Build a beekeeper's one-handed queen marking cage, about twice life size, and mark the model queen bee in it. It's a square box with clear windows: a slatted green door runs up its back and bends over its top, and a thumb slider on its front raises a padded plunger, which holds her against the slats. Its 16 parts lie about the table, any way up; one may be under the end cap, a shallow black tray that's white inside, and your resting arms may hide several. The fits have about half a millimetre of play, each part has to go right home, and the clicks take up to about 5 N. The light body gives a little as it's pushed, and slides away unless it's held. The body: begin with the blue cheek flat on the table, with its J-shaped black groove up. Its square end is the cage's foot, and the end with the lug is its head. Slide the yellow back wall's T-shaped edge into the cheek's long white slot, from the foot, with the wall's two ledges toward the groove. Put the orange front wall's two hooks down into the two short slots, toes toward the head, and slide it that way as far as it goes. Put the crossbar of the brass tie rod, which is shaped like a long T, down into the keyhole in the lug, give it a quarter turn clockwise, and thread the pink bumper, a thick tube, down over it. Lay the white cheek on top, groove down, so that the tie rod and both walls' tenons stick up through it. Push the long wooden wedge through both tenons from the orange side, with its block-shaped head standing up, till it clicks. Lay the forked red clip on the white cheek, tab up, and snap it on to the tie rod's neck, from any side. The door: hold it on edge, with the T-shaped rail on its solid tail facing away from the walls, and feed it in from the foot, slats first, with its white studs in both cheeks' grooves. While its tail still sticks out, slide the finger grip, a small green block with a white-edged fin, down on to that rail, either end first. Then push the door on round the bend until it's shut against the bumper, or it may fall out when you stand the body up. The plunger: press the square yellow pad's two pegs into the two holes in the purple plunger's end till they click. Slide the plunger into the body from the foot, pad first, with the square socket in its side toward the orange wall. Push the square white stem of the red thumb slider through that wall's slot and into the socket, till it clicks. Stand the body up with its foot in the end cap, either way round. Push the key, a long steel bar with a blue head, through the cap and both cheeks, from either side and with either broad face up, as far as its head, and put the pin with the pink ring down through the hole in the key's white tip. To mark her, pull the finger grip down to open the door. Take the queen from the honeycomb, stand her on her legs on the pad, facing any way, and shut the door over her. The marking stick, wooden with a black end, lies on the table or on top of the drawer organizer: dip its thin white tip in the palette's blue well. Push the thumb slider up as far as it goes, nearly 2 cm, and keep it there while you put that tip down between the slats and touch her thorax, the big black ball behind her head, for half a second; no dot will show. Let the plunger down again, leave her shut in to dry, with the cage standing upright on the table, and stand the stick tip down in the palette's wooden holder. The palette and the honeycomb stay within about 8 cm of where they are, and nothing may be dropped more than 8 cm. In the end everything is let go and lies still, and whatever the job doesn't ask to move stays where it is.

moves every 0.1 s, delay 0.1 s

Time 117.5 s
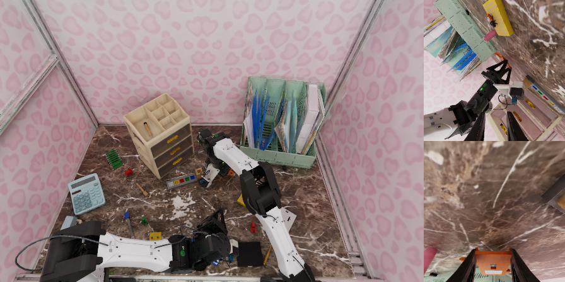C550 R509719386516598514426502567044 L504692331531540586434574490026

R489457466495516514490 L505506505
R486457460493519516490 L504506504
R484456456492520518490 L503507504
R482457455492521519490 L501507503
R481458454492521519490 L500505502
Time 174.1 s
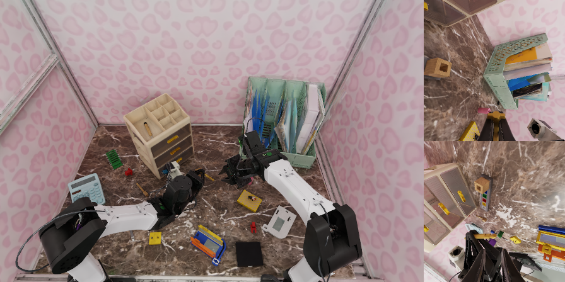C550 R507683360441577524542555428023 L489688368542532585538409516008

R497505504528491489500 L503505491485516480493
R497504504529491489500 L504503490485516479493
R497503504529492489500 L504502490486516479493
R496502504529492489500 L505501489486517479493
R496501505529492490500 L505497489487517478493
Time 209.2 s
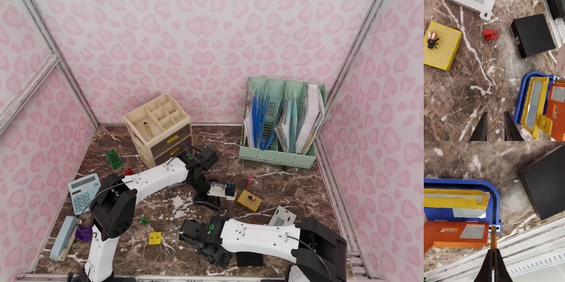C550 R501712300499600501585501447006 L503704340547583471470484406020

R499502500501504499495
R499502500
hold
hold
hold
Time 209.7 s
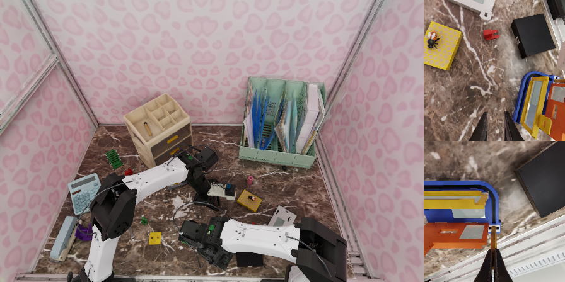C550 R501712300500600502583501444006 L503704340547583471470484406020

hold
R500500501
R500498501499500500495
R500498501499500500517
R500498500499500500517
R499498499499500500514
R500497499
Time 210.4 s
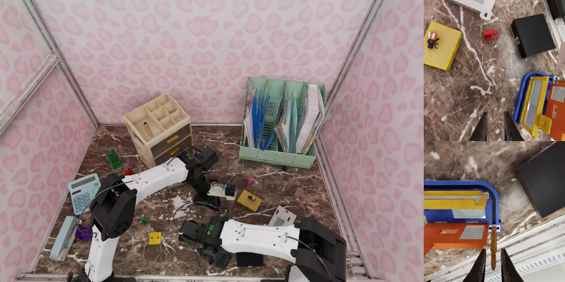C550 R501712300500600502583501444021 L503704340547583471470484406020

R500497499
R500497499
R500497499
R500497499
R500497499
R500497500
R499498500
R499498501
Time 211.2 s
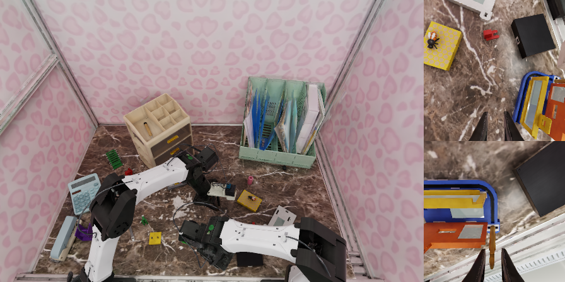C550 R501712299500600501583500444022 L503704340547583471470484406020

hold
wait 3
R500480500
R499461498501499500500
R499442498502499504500
R503433497503499507500
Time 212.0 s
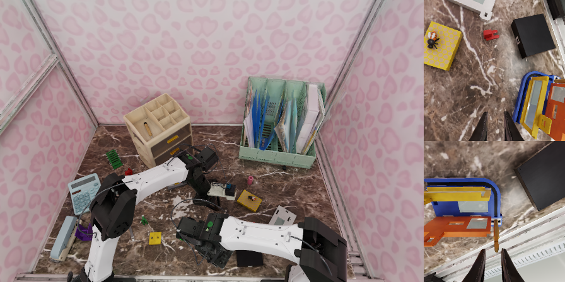C550 R499705300498600501583502444022 L503704340547583471470484406020

R511433498503500507500
R513435499503500507500
R521449507503497504515
R527460513504494501515
R536479521503490497508
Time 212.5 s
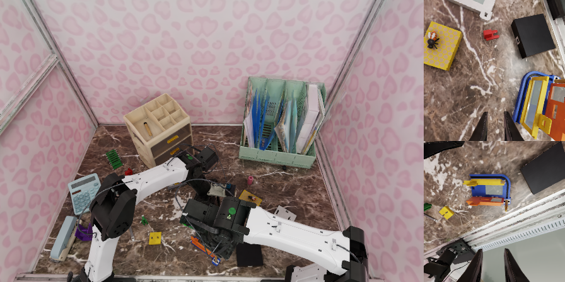C550 R500678302484598507581517444033 L503704340547583471470484406020

R537490524503487494500
R535497525503485494500
R533499525504483494500
R533500526504482495500
R534501527504482495500
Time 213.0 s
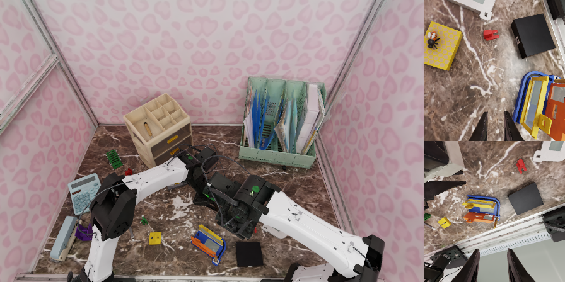C550 R514674313489599509587514452037 L503704340547583471470484406020

R524502517503485496500
R523504517503484495500
R526504520504483495500
R533505528504484494500
R524504520504487495500
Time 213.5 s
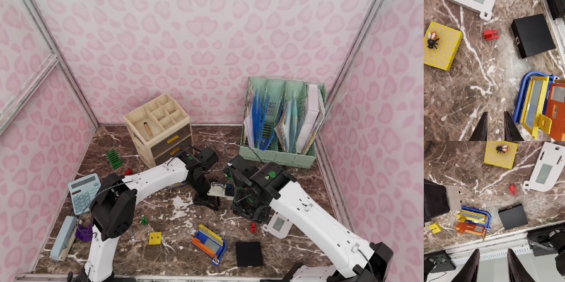C550 R526673322492599510593511464037 L503704340547583471470484406020

R521505521504485495500
R522506525504483495500
R526508532505484494500
R521512538505482494500
R513514543506480495500
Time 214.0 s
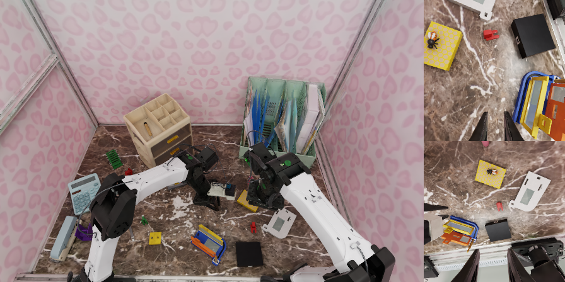C550 R537674331496599512597506476037 L503704340547583471470484406020

R509514545507480496500
R504514548508480498500
R499514550509480499500
R496515553510481500500
R494509541509485500500
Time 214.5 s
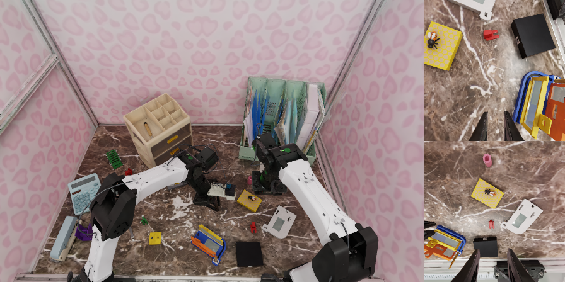C550 R542681345498599513600502495037 L503704340547583471470484406020

R493509541509486501500
R493508544509485501500
R494513552509484501500
R494511540508487501500
R493513539508487502500
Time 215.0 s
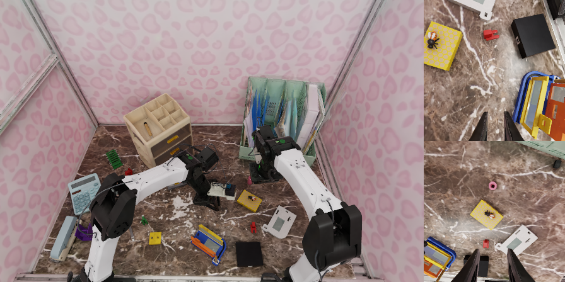C550 R542686359497598518599501511037 L503704340547583471470484406020

R493513541509486502500
R493517545508486502500
R494527537507489501500
R493531526507491502500
R493531518506494502500
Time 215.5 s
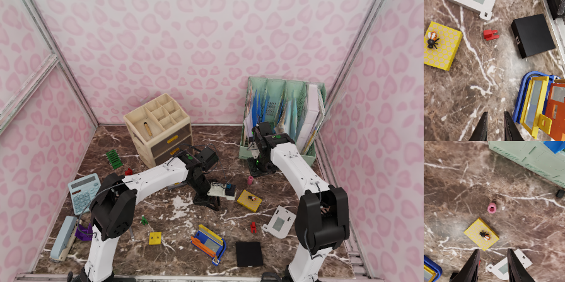C550 R541694370495598522597500524037 L503704340547583471470484406020

R495531513504495502500
R495522512504497502500
R495520511504498502500
R494518510503498502500
R494519509502498502500
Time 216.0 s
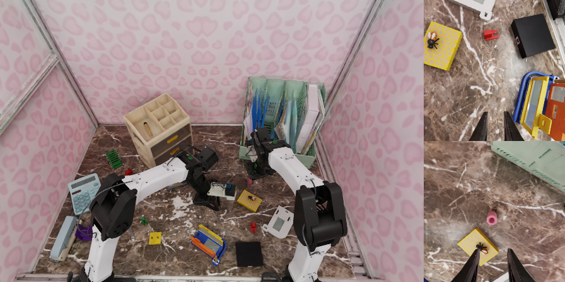C550 R541701373494597524596499527037 L503704340547583471470484406020

R494519507
R495518506
R495517505
R494518505
R494518505
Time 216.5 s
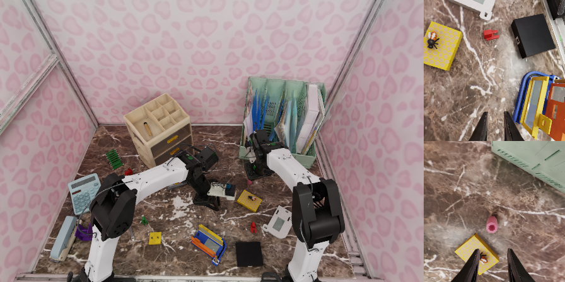C550 R540705375493597525596499528037 L503704340547583471470484406020

R495515504
R495512503
R495509502
R495509501
R495509501
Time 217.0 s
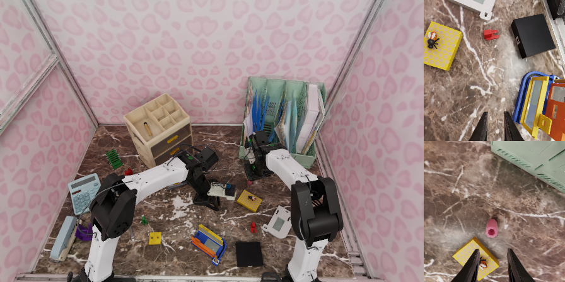C550 R540707375493597525596499528037 L503704340547583471470484406020

R495509501
R496507501
R498505501
R499502501
hold
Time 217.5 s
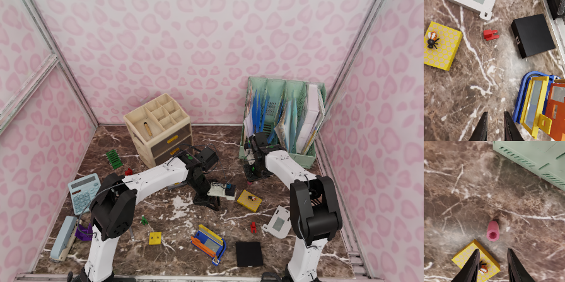C550 R540709376492596525596500528037 L503704340547583471470484406020

hold
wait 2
R499507501499504499500
R499513503499508499500
R499518505499510499500
R498517505499511499500
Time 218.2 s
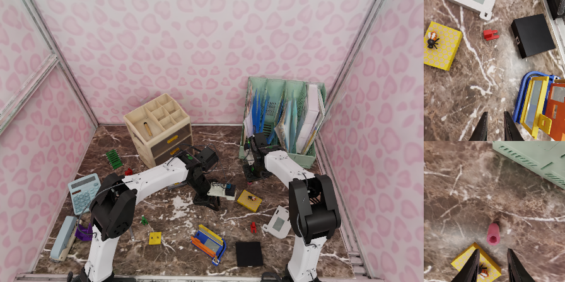C550 R539712376492597525597501526037 L503704340547583471470484406020

R498513505500511499500
R499506504501508499500
R500504504502506499500
R500505504501504499500
R500508503501503499500
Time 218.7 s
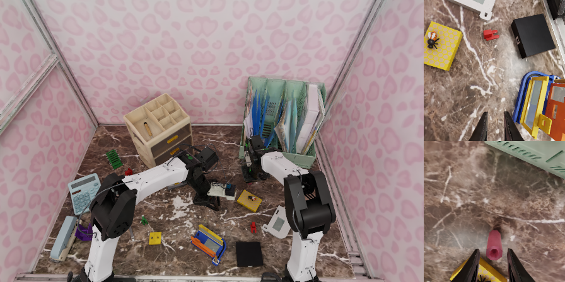C550 R539716377494597524598502518037 L503704340547583471470484406020

R500509503500503499500
R500508503
R500505503
R500502502
hold
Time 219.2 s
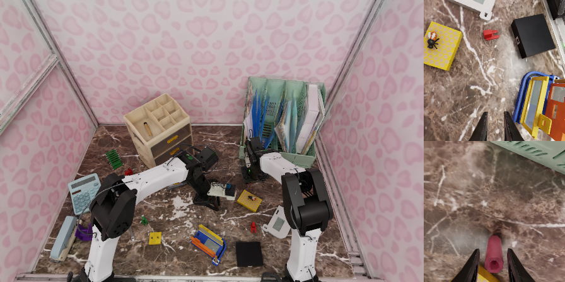C550 R538720378494597524598502517037 L503704340547583471470484406020

hold
hold
R501499500501502499471
R501499500501501499471
R501499500501501499485
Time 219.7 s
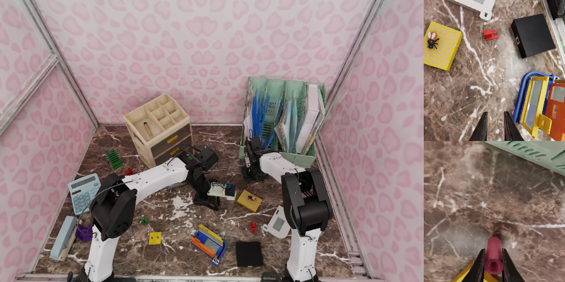C550 R538720378495597524599501516021 L503704340547583471470484406020

R501499500501500499489
R501499500500500499489
R501499500500500499489
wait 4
L496486496496495501500
L491473491492490501500
L490467490492489500500
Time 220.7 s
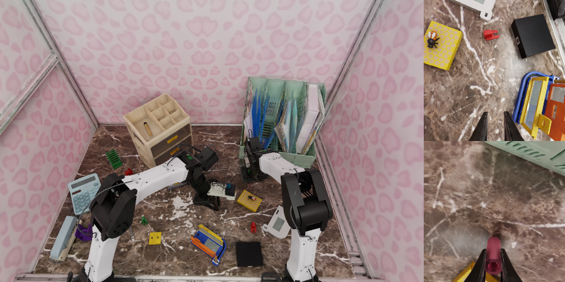C550 R538720378495597525599501516019 L503703340547583471472483406020

L488462485490485500500
L484466481486482500500
L481481476483480502500
L480493475481479502500
L482501476482479502500
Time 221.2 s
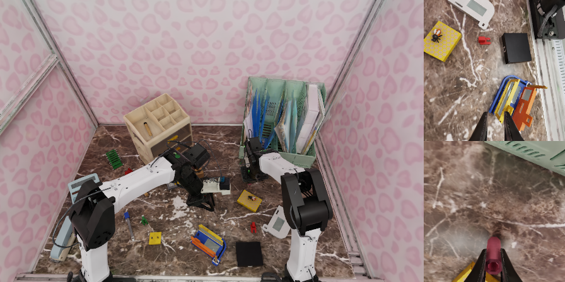C550 R538720378495597525599501516019 L497692333552580470489471405020

L485503479483478500500
R501484500 L488501484486479499500
R500469500 L490499487487480498500
R499463501 L495497492490483497500
R492464490503500502490 L495499492490484498500
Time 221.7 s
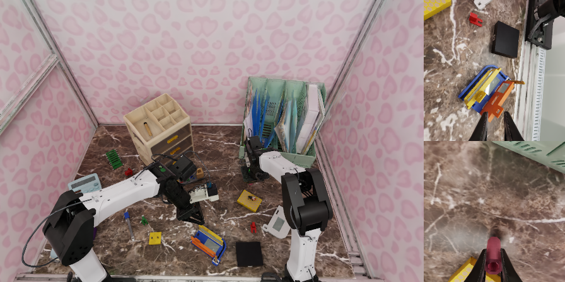C550 R539717378498597522599499516019 L489694323556576467514453413020

R486469475503499502490 L494500491490484498500
R483475469502499503490 L493500492491485498500
R481482464 L493499492491485498500
R482487463 L494499492491485498500
R483489461 L493500491491486499500
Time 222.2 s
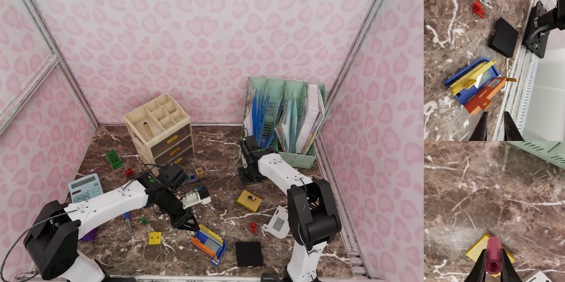C550 R534708369497597524598499518019 L485695318561573469529443423020

R481487461501501502490 L493502491491485499500
R481486462502502503490 L493503491491485499500
R482487463502502503490 L493504491491485499500
R483488461501503503490 L493511492491486498500
R484488461501503502490 L494517492491486498500
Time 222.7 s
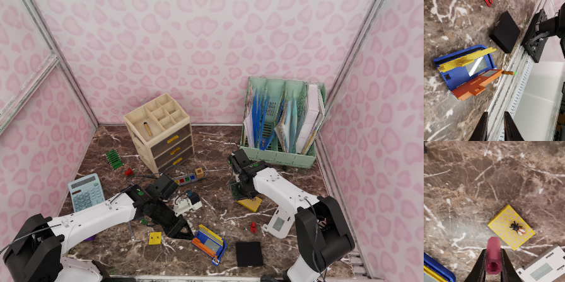C550 R526705353496597523598499520019 L480697311565571471542435436020

R484489462500503502490 L494522492491487499500
R484490461500503502490 L496527494492487498500
R485491460500504502490 L497530496494487497500
R486492460500504502490 L497532496495487497500
R487491460500504502490 L502519502498490497500
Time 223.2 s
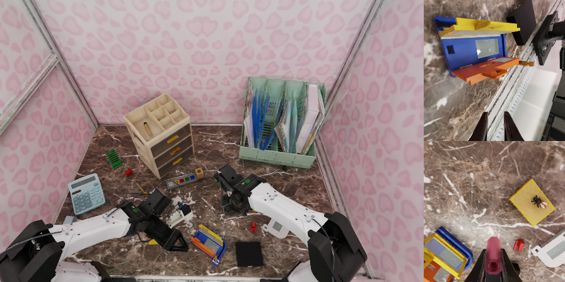C550 R517702337496597524598499522019 L475710305567569472553429453020

R487490460500504502490 L506505508501494496500
R487491461500504502490 L509497511503497496500
R488492460500504501490 L506498507502498497500
R488492460499505501490 L504499505
R489492461499505501490 L503500504
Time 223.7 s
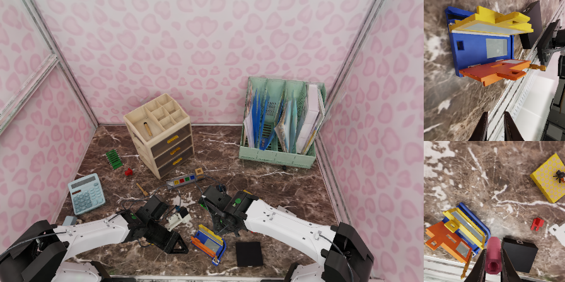C550 R509698321495597524597499524019 L476712305570567475554428457020

R489491464500505502490 L502501502
R489488469501506503490
R489487475501506503490
R490486481501506504490 L499502499
R491488485501505503490 L499502498
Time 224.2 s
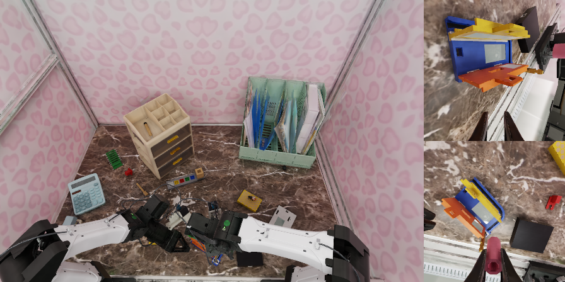C550 R504697307496597523597499524019 L476712306571566477553427457020

R494494488501504502490 L499501498
R495499491501503502490 L499501499
R496502494500503501490
R496504494
R496505494
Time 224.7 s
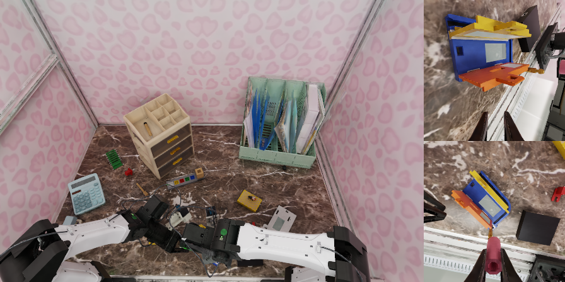C550 R502696302495597523598500522019 L476712306571566476554427457020

R495505493
R496505495
R497504497
R499504499
R500503500
